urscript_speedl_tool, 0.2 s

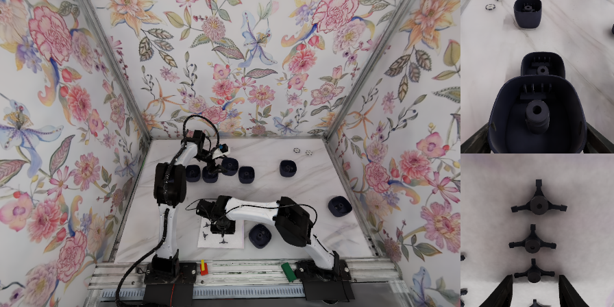R -27 888 287, 2 100 2, 100 -2 -3, 47. L -24 791 585, 81 58 1, 2 -1 -100, 82. Camera 910, 0 77 64, 100 0 0

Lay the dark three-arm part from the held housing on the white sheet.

speedl(in_tool([0.000, 0.010, -0.021, -0.01, 0.00, 0.01]), a=5) # right
rq_move(132) # right
speedl(in_tool([-0.087, 0.005, 0.060, 0.00, 0.00, 0.00]), a=5) # left
rq_move(67) # left
